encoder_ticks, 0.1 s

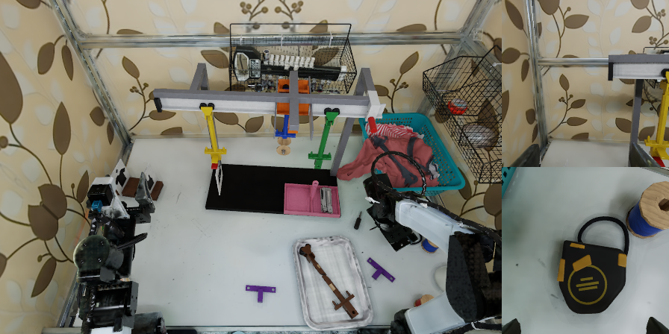R joints 6 89 51 -41 30 73, 293 -359 69, 21 -47 -86, -93 -37 -3, 93. L joints 6 24 30 5 1 0, 257 325 379, 98 8 20, 8 -100 -2, 68. Camera -115 49 881, 62 2 -78, 0 -100 -2
2117,3058,2623,1579,2390,2874,93,2114,2325,2391,2107,2056,2051,68

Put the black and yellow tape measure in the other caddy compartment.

2106,3066,2642,1532,2382,2904,93,2114,2325,2391,2107,2056,2051,68
